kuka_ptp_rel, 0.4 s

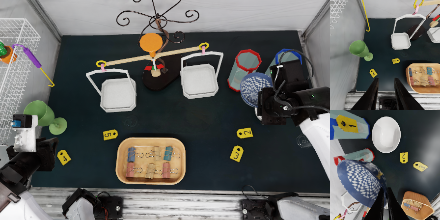R joints 11 78 76 -66 1 103, 299 -250 209, 37 5 -93, -93 3 -37, 5. L joints 51 45 68 -81 33 42, 167 366 279, 71 -1 -71, -1 -100 0, 30. Camera 9 0 876, 39 7 -92, 2 -100 -7

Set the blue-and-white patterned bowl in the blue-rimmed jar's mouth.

R: PTP_REL {A1 -2.57, A2 6.14, A3 8.59, A4 -2.78, A5 2.09, A6 2.65}
R: GRIP(0.0)
L: GRIP(30.2)
